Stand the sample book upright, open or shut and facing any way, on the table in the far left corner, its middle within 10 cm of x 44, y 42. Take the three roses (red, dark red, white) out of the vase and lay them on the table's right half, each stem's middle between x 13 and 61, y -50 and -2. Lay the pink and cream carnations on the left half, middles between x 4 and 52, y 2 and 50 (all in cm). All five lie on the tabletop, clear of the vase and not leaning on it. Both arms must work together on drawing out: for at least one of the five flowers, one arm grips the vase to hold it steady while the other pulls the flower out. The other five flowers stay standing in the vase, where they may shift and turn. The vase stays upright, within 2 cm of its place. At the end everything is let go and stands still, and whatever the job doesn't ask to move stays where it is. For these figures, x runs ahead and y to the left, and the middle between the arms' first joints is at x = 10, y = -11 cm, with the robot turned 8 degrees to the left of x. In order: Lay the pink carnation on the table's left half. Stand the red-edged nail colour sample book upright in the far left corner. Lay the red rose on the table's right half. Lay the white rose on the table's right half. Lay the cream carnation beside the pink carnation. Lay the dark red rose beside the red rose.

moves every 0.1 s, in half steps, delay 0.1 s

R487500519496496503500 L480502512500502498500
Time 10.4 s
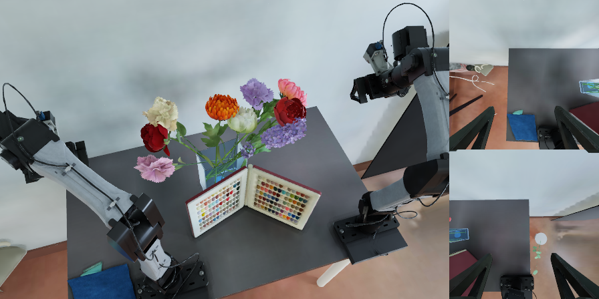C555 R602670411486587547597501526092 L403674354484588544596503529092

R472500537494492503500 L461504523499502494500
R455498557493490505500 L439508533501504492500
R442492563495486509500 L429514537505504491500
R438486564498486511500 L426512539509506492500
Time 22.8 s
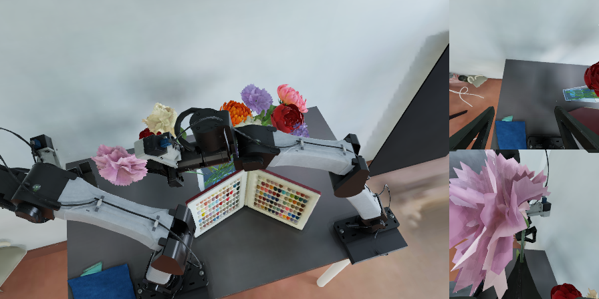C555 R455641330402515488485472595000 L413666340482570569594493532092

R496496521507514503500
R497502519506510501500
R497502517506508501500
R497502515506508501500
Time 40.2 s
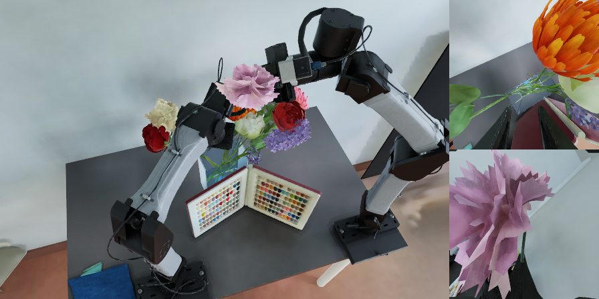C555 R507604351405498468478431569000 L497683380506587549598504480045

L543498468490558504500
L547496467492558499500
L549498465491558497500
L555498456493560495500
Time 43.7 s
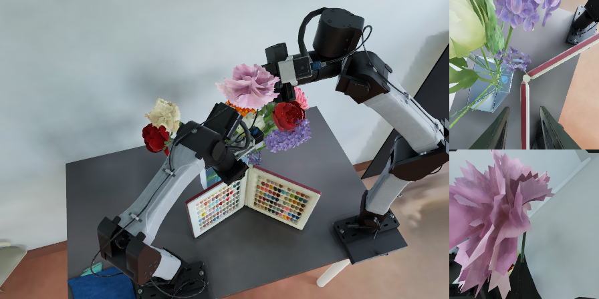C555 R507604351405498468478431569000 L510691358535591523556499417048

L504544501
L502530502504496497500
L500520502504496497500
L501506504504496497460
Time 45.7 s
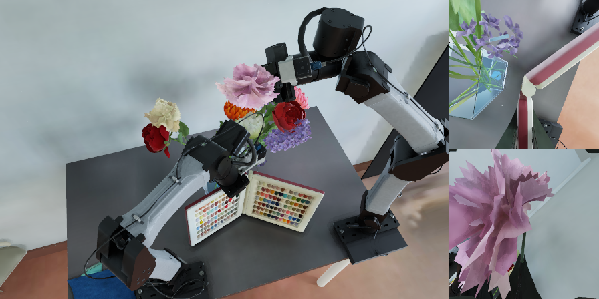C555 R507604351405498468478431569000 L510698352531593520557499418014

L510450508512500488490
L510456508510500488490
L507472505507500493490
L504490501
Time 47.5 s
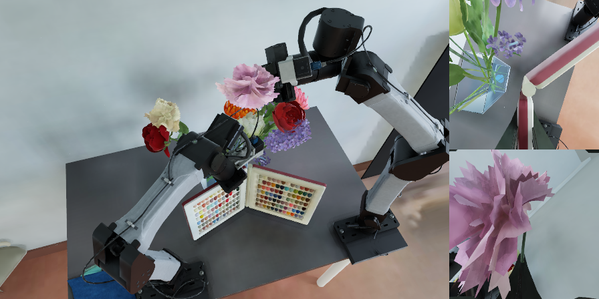C555 R507604351405498468478431569000 L508691354536591522555498416014

L449488531504552499490
L450488527504556497490
L444488508503544495490
L438490495503532493490
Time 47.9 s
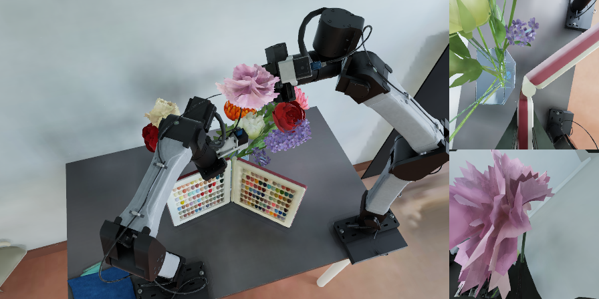C555 R507604351405498468478431569000 L496689360538591515540499408014

L447492487503520493490
L444494479503508493490
L438494472505498493490
L433498463503492493490
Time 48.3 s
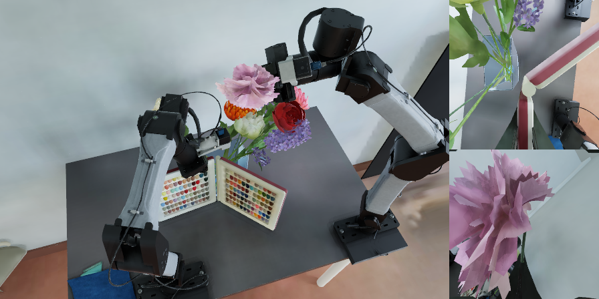C555 R507604351405498468478431569000 L483687359538591519541501409014

L430510461499488496490
L430524461495486495490
L433528467493486495490
L431528467495486495490
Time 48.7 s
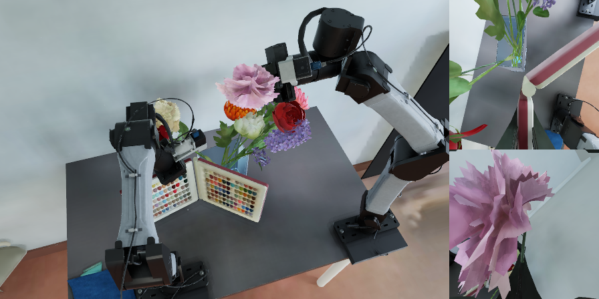C555 R507604351405498468478431569000 L470687356534591525552504415014

L433528467497486494490
L436528469497486492490
L436526471497486492490
L436526473498484490490
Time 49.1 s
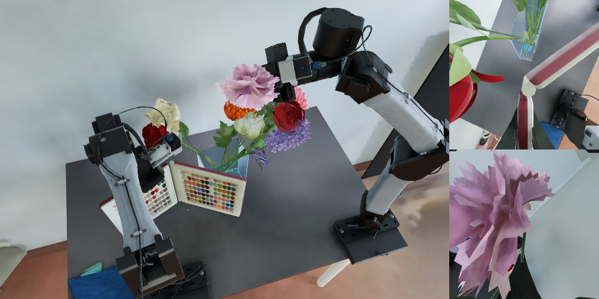C555 R507604351405498468478431569000 L456689353528591532565506424014

L441526474498486490490
L440526480496486489490
L437526487494486487490
L437522491496486487490
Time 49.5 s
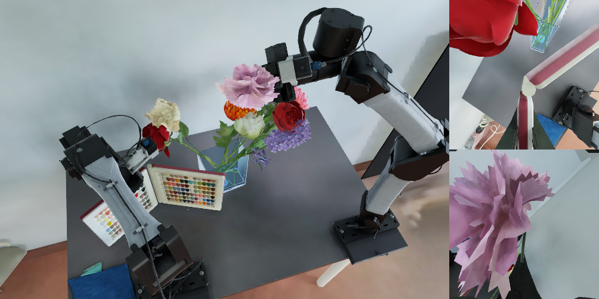C555 R507604351405498468478431569000 L442690350523590536575507434014

L433512498498486488490
L430504504500486490490
L430502508500486490490
L432506504498486490490
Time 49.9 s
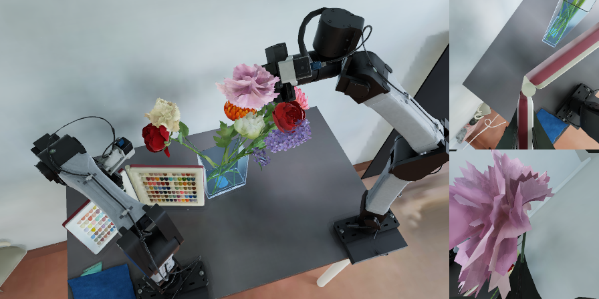C555 R507604351405498468478431569000 L428691350520591537582505443014

L429508500501486492490
L429508498501486492490
L428510492501484492490
L425508491501484492490
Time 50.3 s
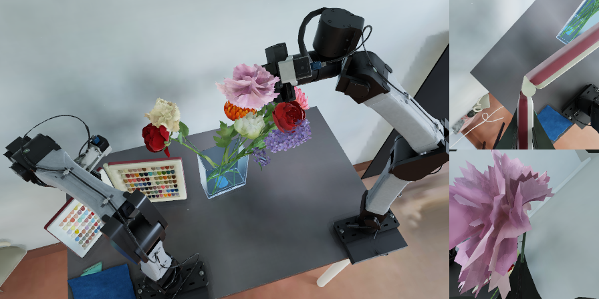C555 R507604351405498468478431569000 L415691351516591538588504452014

L427508490501484492490
L427508501500480490490
L428510509500478490490
L437510509500476488490
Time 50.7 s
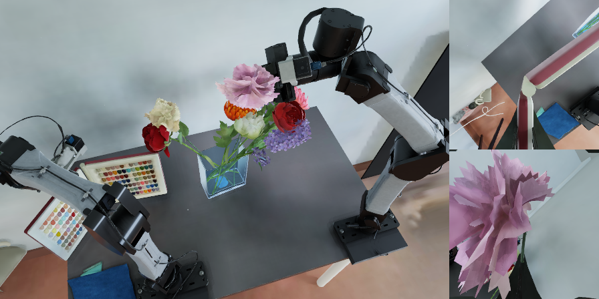C555 R507604351405498468478431569000 L400691351512591540592505462014

L448510529500474486490
L456508550500474486490
L469508552500476486490
L491510566500482486490
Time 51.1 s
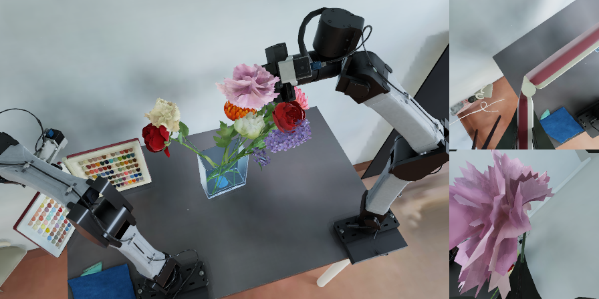C555 R507604351405498468478431569000 L390691358507590542597504475014

L507508576500486486490
L510506579500490488490
L513512583500490490490
L512518581498490490490
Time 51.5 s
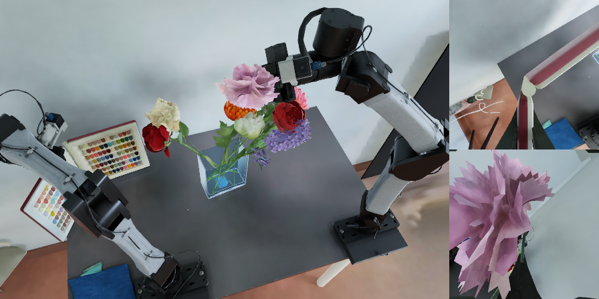C555 R507604351405498468478431569000 L390690370507590543597504478014

L512520567498492490490
L513528551496494489490
L509534537496494490490
L506538523497496492490
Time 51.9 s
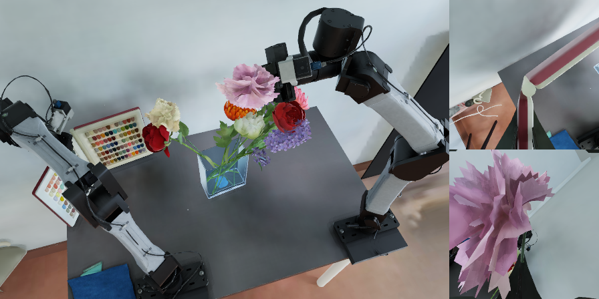C555 R507604351405498468478431569000 L391693380507590543598502480014

L506540511497496492490
L512544500494498489490
L517542493494500489490
L517528495496500490532
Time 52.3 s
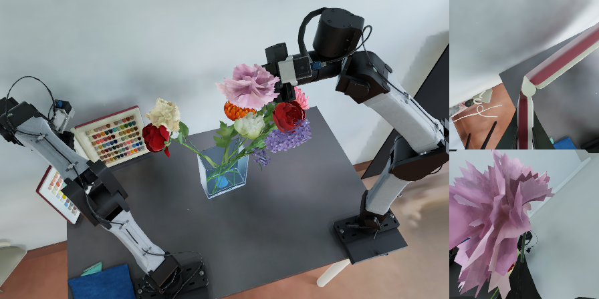C555 R507604351405498468478431569000 L390697382505590544598503482014

L519518495497502492532
L519512493497502492522
L514518487493502495500
L512522488491502495500
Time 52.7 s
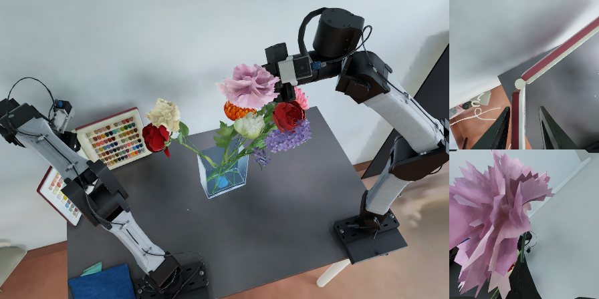C555 R507604351405498468478431569000 L390696384507588547598502482045

L512524486489500496500
L509508484491500497500
L505488483494500499500
L498454478500496502500
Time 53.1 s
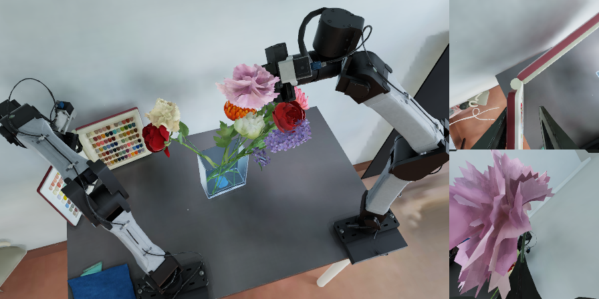C555 R507604351405498468478431569000 L392697382509589544598499482046

L492422477505494507500
L489422470515488505500
L485436462521480502500
L487460451526474495500
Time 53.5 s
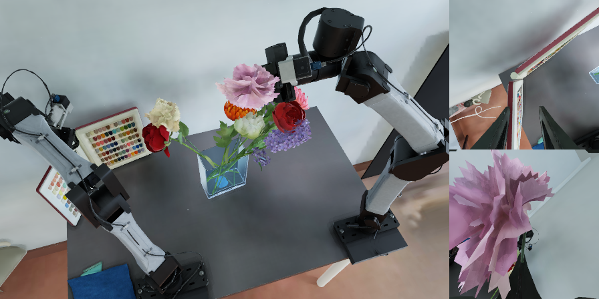C555 R507604351405498468478431569000 L392684379504586550599504486046

L495480448529472493500
L513482445525476492500
L530474442521478492500
L550454440516482501500
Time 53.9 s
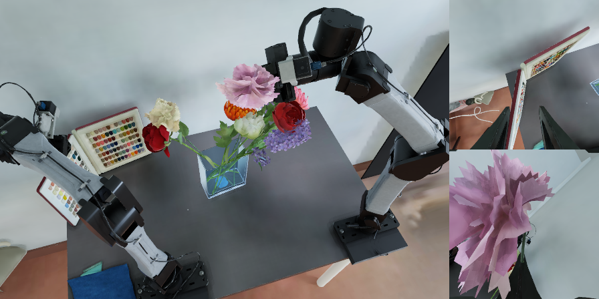C555 R507604351405498468478431569000 L394679370496578563600506500046

L566442434514486508500
L545460454507490507500
L514488475502494502500
L492522491497494492500
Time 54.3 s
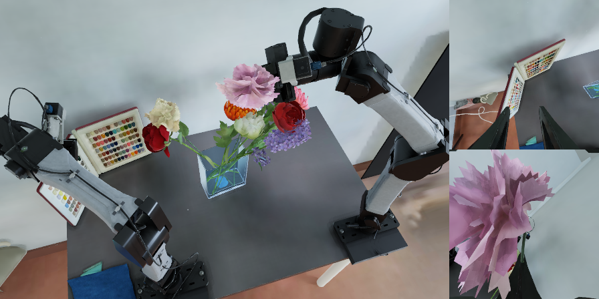C555 R507604351405498468478431569000 L404667363486571569599515505046

L483536497494494487500
L483530497494494489500
L483526497494496491500
L485522497497496492500
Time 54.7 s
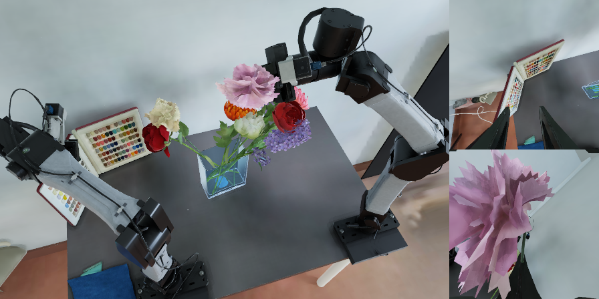C555 R507604351405498468478431569000 L403670363488572568599511506046

L491516497
L498508498
hold
hold
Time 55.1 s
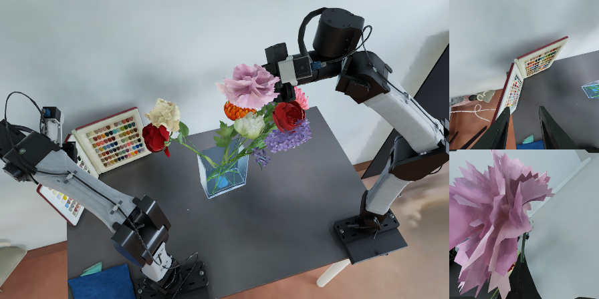C555 R507604351405498468478431569000 L402672362488573567599509507046

hold
R477504498498502498500
R453506496495504495500
R428514494491506494500
R417520492489510494500
R415520491487514494500
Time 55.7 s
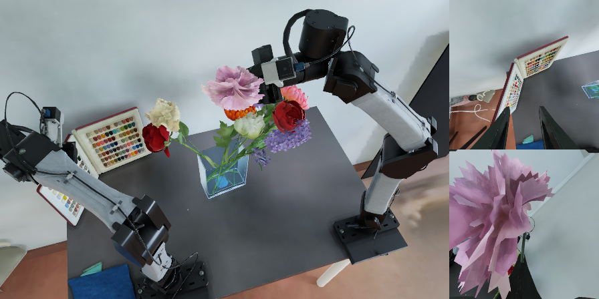C555 R497608350405501468476433571000 L402672362488573567599509507046

R442506494489512498500
R446508493489516498500
R442514492487518496500
R430522484485518495500
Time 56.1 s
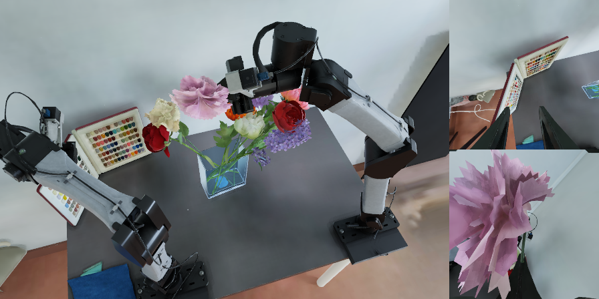C555 R485611347404502474478438576000 L402672362488573567599509507046

R444522492487516494500
R446534495483520493500
R450536491480524491500
R449542485478524490500
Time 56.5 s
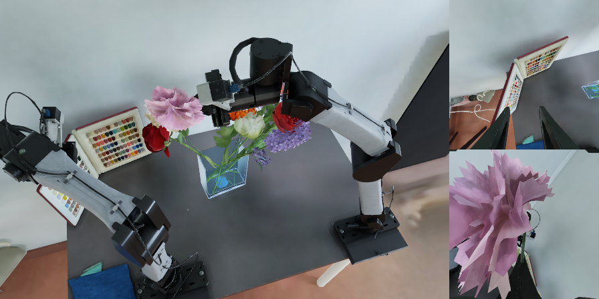C555 R477615345402503480482444580000 L402672362488573567599509507046

R445570487475526482500
R446588493472530477500
R459578497474528480500
R467580500474526480500
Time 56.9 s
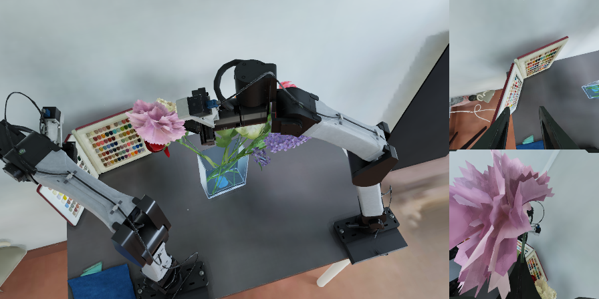C555 R470625341401511489486455588000 L402672362488573567599509507046

R472588503474524478500
R480586501476522478500
R486580498476520482500
R489578498477518484500
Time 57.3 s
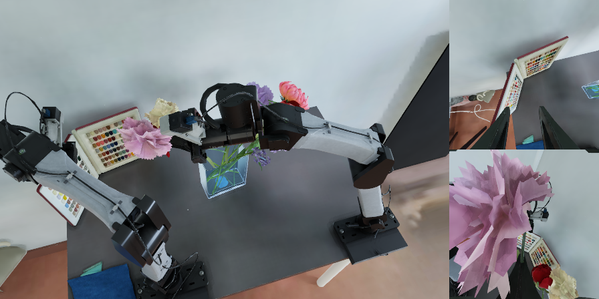C555 R466639341402522497490467594000 L402672362488573567599509507046

R491584497476518482500
R500548498482514489500
R501542496482512491500
R499556494484510489500
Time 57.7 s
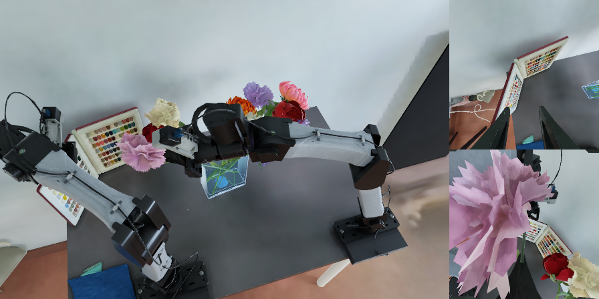C555 R464651341405531501494477597000 L402672362488573567599509507046

R496580490483510485500
R498558490486508488500
R498560490486508488500
R496570490485508486500
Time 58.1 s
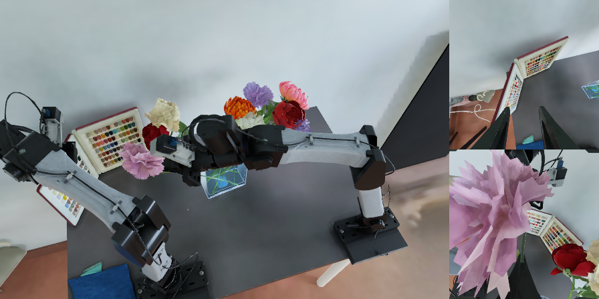C555 R463662341408538502496485599000 L402672362488573567599509507046

R496594489482510481500
R496576489487508484500
R494582487487508482500
R496592489484510480500
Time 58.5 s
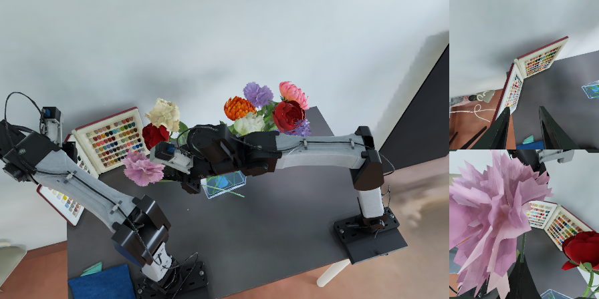C555 R463670341411545502498492600000 L402672362488573567599509507046

R496608487483510475500
R498592488486508478500
R500594486486510478500
R501596484484510476500
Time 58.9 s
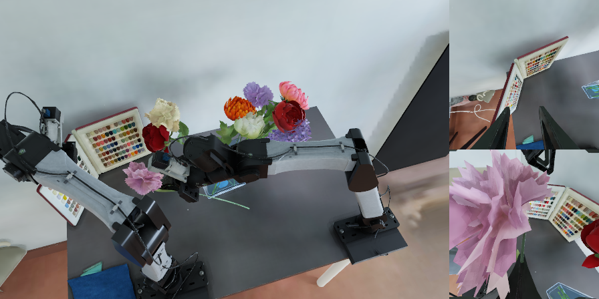C555 R462682340415553502502500600000 L402672362488573567599509507046

R501608482483512473500
R502590486488508478500
R501588484486510476500
R501588484483510475500
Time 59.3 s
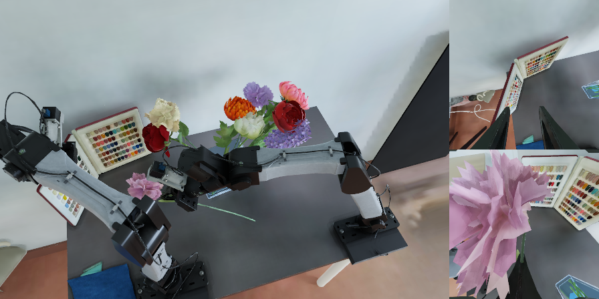C555 R462695339423563502507507600000 L402672362488573567599509507046

R497590482483512475500
R490586479481512475500
R490574475480512477500
R488556476481512483500
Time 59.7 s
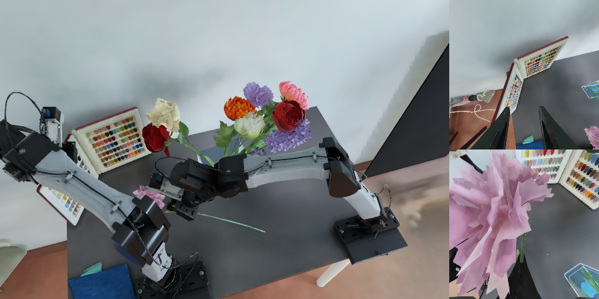C555 R463712338436577501516513598000 L402672362488573567599509507046

R488558476478512481500
R488566478476512478500
R488558480478512481500
R491566483478512479500
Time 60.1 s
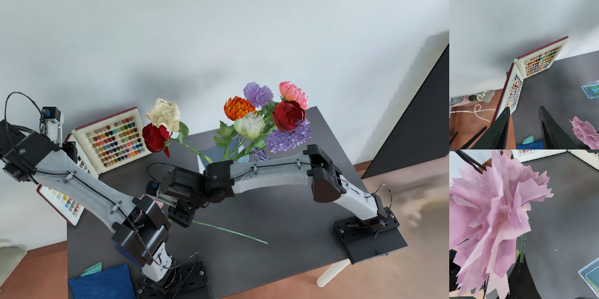C555 R462723336447585496525520595000 L402672362488573567599509507046

R494570487478514478500
R492556487481512483500
R494558491481510487500
R493552497484510491500
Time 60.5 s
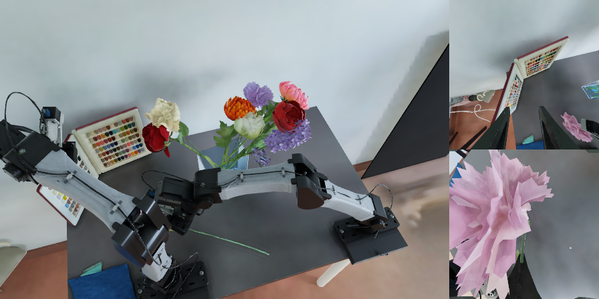C555 R462734334458590491533524591000 L402672362488573567599509507046

R496546501486508490500
R496534501491506494500
R496530499493504497500
R495526497
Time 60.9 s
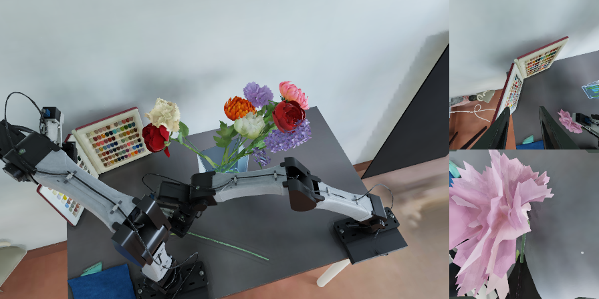C555 R462741335462592488538527589000 L402672362488573567599509507046

R496528499
R506538499499502494500
R510540498499502492500
R510538500499502492500
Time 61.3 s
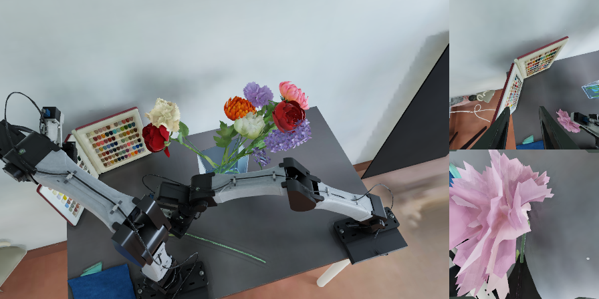C555 R460741335459590488537529588000 L402672362488573567599509507046

R510542500499500494500
R510544500499500494500
R512542500499500492500
R508532501499500494528
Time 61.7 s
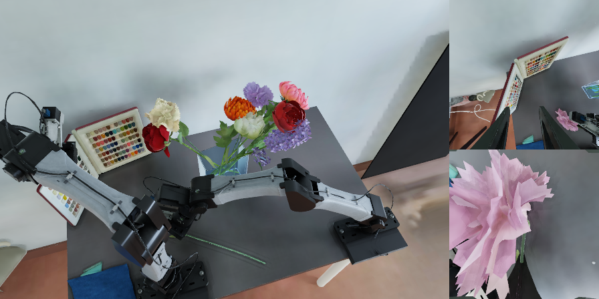C555 R461744334460591487538529588000 L402672362488573567599509507046

R508528501499500494528
R508528501499500494515
R508528501
R508528501
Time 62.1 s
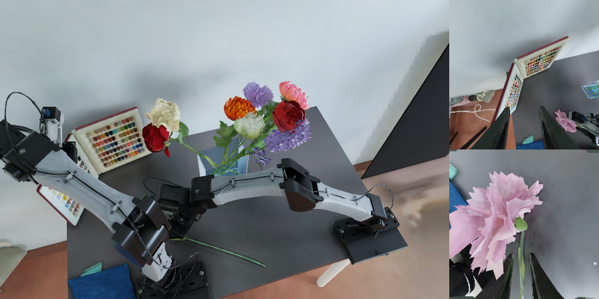C555 R461745334460591487538529588028 L402672362488573567599509507046

R508526501
R506518501
R504510501
R503506504
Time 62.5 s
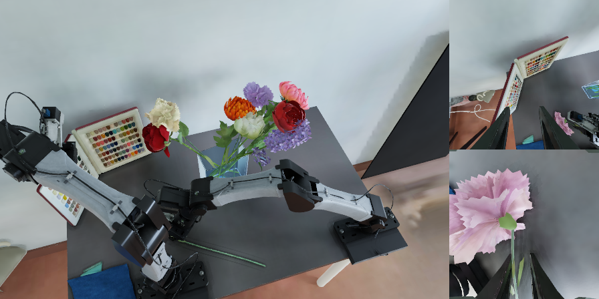C555 R461747334462591486538529588028 L402672362488573567599509507046

R503504504
R503504504
R503504504
R503504504
R502504502
R502504502
R502504502
R502504502
R500504502
R502504502
R505490503
R507476505
R513446506 L497492519498504498500
R516416507 L495486540497508496500
R507412507 L495484540498508498500
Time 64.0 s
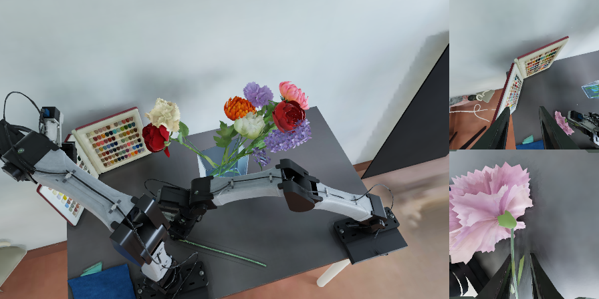C555 R465747335467593486540527588028 L401672364490574566600507506046

R493396505504500513500 L504476556498510498500
R487380504505498519500 L512468569498512498500
R485364505508498521500 L511466585498514498500
R476364502506498525500 L506480558498508498500
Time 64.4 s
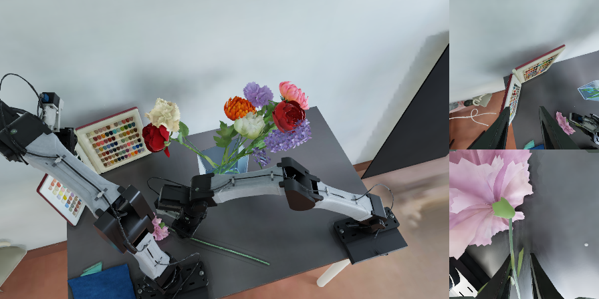C555 R470747336474596488543522588028 L401669375498575566600504499046

R470374505513494528500 L512482557498506500500
R475390506519492527500 L525476563498506502500
R479402510525490524500 L534470579500508502500
R482408503520492523500 L526482554
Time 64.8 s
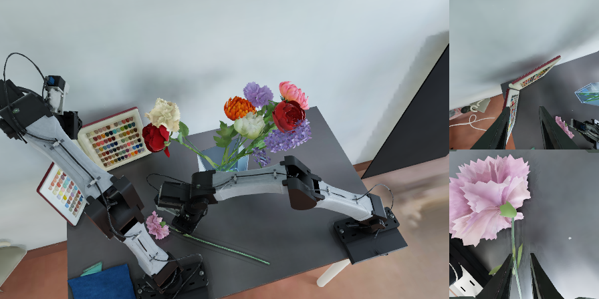C555 R469743339472596495542517589028 L404666385502575566600503493046

R489424504522490521500 L529486550500502500500
R493438505527488518500 L540482554500502502500
R497444507531486515500 L555476568500506502500
R491434497525488516500 L541484546
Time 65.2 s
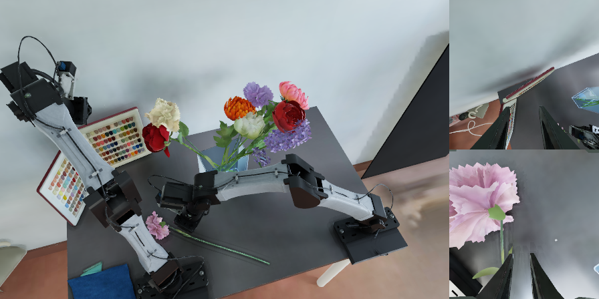C555 R471746343472596505539507592028 L410664395505575566599503490046

R494430499525488518500 L540486542500500502494
R496428503528486521500 L548484542501498504494
R503430508532484521500 L566476553505500505500
R498428502525486518500 L548480540505500505500
